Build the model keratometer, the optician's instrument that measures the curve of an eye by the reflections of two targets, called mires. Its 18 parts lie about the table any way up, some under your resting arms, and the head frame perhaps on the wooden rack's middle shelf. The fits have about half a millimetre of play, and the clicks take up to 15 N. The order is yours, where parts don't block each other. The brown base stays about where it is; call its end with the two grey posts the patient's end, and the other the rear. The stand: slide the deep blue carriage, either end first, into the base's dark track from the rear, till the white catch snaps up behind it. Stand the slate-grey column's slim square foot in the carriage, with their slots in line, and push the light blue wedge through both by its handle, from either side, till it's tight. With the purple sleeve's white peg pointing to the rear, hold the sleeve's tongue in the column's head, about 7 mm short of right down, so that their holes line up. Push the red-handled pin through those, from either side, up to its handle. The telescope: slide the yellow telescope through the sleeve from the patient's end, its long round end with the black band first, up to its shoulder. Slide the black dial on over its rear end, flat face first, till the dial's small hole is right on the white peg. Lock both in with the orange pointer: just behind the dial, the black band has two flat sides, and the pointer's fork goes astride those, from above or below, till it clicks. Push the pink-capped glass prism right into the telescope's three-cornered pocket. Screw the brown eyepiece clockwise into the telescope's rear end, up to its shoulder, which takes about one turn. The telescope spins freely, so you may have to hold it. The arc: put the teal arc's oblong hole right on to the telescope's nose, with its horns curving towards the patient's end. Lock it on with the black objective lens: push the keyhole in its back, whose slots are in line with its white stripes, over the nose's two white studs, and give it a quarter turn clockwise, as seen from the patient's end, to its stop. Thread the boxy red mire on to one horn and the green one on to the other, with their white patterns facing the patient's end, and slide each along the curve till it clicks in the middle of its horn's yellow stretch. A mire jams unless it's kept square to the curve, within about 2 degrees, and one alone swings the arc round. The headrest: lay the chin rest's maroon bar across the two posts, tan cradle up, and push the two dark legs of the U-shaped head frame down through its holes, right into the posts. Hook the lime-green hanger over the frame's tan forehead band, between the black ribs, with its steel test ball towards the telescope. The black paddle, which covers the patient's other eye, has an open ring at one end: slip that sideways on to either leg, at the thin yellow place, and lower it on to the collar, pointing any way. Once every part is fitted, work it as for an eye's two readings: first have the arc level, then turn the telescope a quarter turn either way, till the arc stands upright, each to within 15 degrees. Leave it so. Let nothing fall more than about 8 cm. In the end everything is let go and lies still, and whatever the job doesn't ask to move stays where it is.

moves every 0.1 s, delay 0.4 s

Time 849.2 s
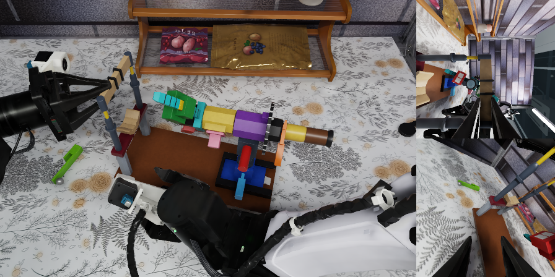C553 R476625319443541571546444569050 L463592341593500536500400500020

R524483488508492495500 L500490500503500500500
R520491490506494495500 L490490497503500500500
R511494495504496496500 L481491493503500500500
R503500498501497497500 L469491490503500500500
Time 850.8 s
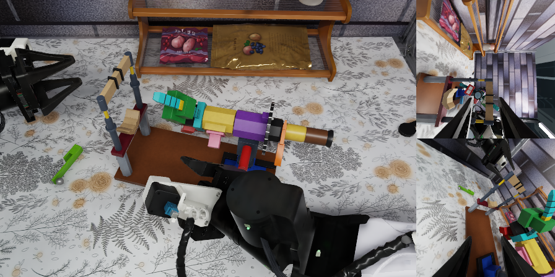C553 R489609314435533569537435566050 L446594355587507549507400502046

L493525537494492521500
L493528534493493524500
L493523521494495518500
L493525514494497519500
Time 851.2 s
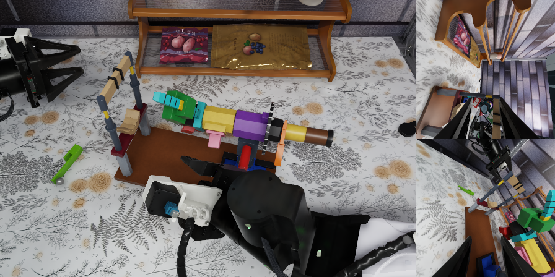C553 R489609314435532569537435566050 L444598366581518556518402506046

L494525511493498520500
L495518511495499517500
L496516508496501517500
L495516505495502516500
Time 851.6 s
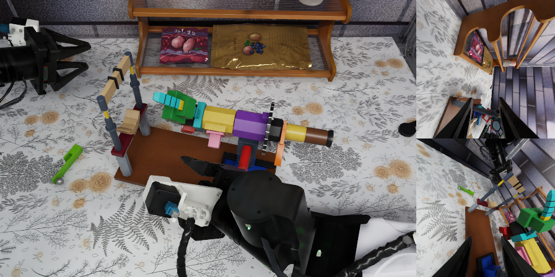C553 R489609314435533569537435566050 L444604375574534558534407512046

L495515505495502515500
L496511504496502512500
L496510502497502511500
L496509502497502511500
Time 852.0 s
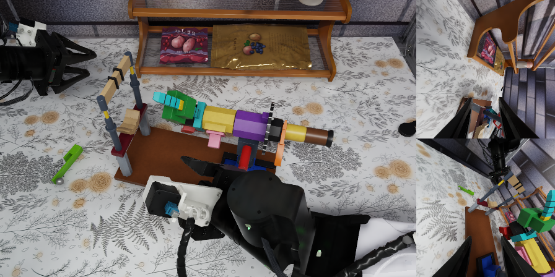C553 R489609314435533569537435566050 L443611377566551555551416518046

L497508502497503511500
L497508502497503511500
L497506502497503509500
L497504502498502507500
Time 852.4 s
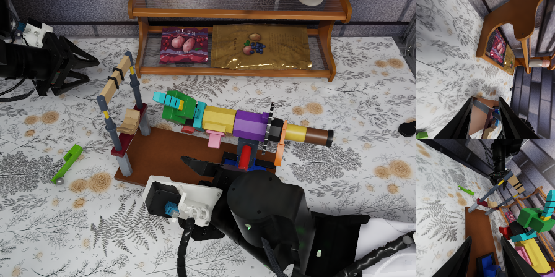C553 R489609314435533569537435566050 L442615377561561551561423520046

L497501503499501504500
L498499503
L498497505
L498496506
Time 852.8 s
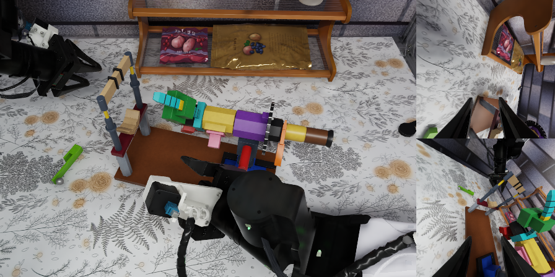C553 R489609314435533569537435566050 L442618377556568546569430520046

L499496505
L499498503
hold
L499506498497503506500
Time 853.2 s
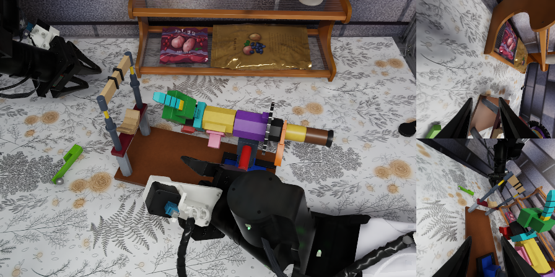C553 R489609314435533569537435566050 L442619376555570545570432520046

L498512495494506513500
L498516490492510518500
L498519484490512520500
L495520478488513521500
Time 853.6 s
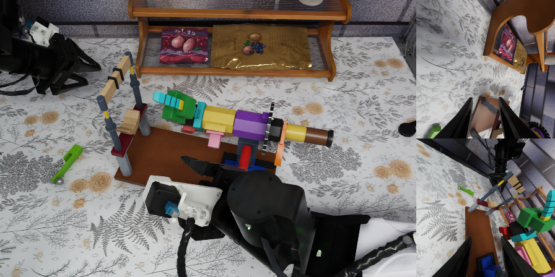C553 R489609314435533569537435566050 L442618377554571545571433520046

L493520475487514521500
L492518473487515520500
L491517471486516520500
L491515470486517519500
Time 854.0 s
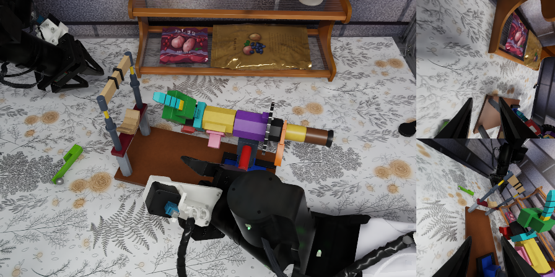C553 R489609314435532569537435566050 L442621377546581537582445516046

L491513469486518518500
L490510468485519518500
L489508467485519517500
L489507467484519517500
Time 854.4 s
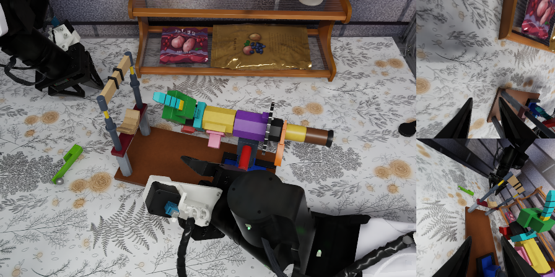C553 R489609314435532569537435566050 L441625372534591522593464507046

L488506466484519516500
L487504466483520515500
L487503465483520515500
L486502466482520514500
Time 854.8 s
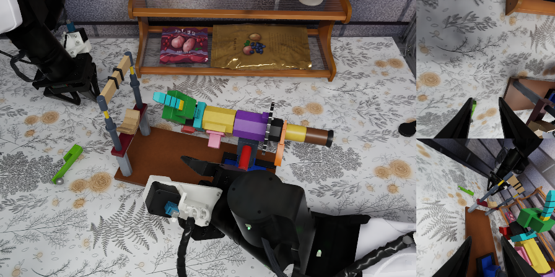C553 R489609314435532569537435566050 L439627367523597509597478494046

L487502466482520513500
L489501472485515510500
L490505476488510507500
L491507480491506505500
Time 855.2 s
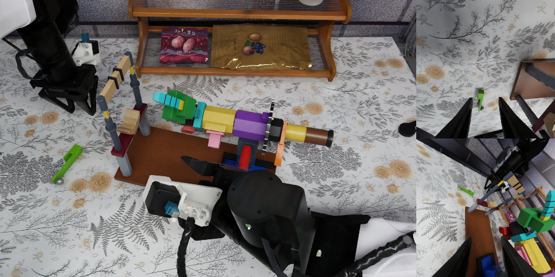C553 R489609314435532569537435566050 L437628360507599493596491475046

L493510483493504504500
L494512482493503503500
L495512484494502503500
L496510487495502503500
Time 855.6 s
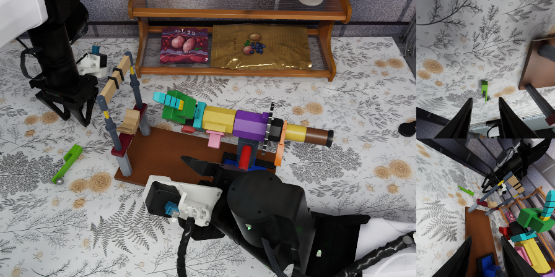C553 R489609314435532569537435566050 L435629355497599483592496461046

L497509488496502502500
L498507489496501502500
L498505489496501502500
L498503491497500501500
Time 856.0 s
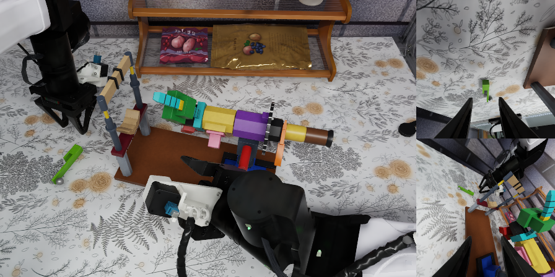C553 R489609314435532569537435566050 L434631353495598480591496459046

L498502491497500501500
L498502490497500501500
L498502490497500501500
L498501491
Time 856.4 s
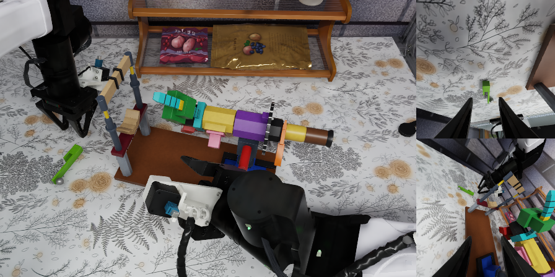C553 R489609314435532569537435566050 L433633352493597479590497457046

L499498496
L500496498
L500495499
L500495500
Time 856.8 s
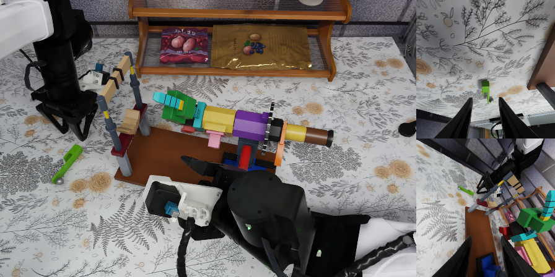C553 R489609314435532569537435566050 L433634351493597477590496457046

L500495500
L500496500
L500497500
hold
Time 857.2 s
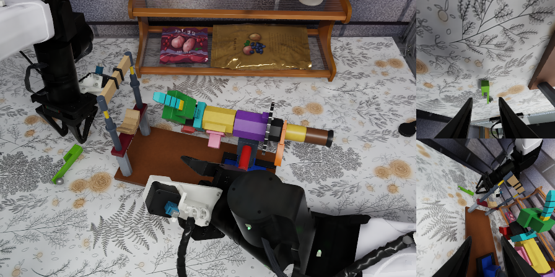C553 R489609314435532569537435566050 L433635350492597476590496457046

hold
hold
hold
hold
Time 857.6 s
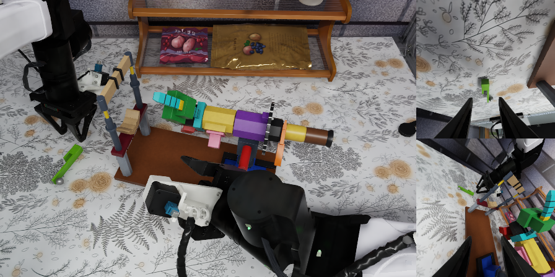C553 R489609314435532569537435566050 L433634350492597477590497457046

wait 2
L499510499500499502500
L498518499501498504500
L498518500501498504500
L498516502502498503500
L498514504503498502500
L498515501
L499513501
